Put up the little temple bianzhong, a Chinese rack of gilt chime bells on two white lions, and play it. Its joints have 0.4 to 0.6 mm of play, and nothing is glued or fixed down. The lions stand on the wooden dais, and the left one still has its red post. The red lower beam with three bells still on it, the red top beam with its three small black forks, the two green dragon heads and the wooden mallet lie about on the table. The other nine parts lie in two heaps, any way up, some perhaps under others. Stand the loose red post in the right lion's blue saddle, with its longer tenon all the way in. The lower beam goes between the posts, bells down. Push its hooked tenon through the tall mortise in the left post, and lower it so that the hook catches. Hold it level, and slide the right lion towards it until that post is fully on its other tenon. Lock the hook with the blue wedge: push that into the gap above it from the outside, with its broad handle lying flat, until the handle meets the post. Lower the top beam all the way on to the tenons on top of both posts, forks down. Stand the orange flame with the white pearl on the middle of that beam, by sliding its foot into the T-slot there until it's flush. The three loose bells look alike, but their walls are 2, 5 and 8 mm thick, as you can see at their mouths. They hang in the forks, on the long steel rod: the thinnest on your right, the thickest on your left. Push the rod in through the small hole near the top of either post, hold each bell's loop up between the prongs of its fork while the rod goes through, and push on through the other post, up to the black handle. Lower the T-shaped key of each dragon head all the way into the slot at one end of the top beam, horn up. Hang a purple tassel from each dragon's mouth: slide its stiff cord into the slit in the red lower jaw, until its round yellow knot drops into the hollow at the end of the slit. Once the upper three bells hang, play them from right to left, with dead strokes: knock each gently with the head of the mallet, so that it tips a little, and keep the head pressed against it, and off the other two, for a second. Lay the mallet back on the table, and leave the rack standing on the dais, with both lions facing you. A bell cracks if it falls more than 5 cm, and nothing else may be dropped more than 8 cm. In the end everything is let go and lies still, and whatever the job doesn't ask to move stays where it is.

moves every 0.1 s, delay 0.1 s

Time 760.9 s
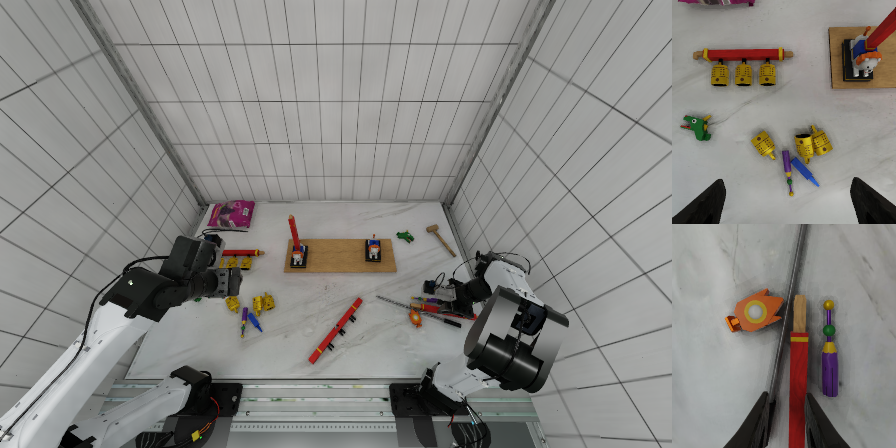C551 R578689317465594505521502598026 L421648324500584553600500499093

R499509507503500498500
R499510506
R499511506
R499509506
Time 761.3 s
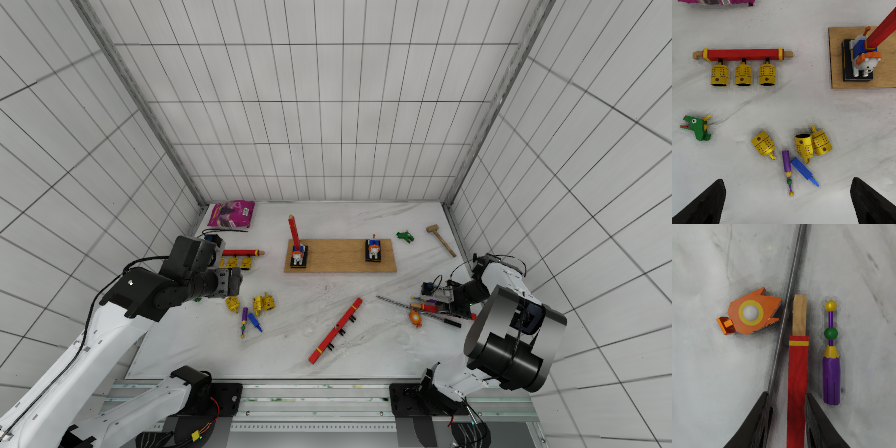C551 R577691318466594506520501598026 L421648324500585553600500499093

R499507506
R500504506
R500502506
R500502505
